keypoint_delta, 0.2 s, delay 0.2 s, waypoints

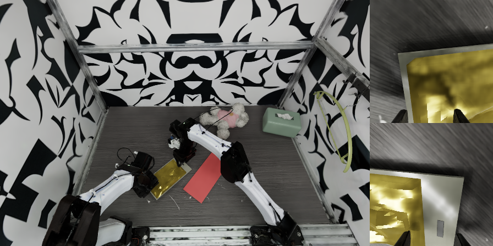R -18 853 439, -17 95 -25, 70 29 65, 42. L -157 848 311, 20 97 15, 71 -24 66, 40. Camera 883, 0 77 63, 100 1 0

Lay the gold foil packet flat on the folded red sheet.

R495478494493500508485499503 L504489507503494508510498515
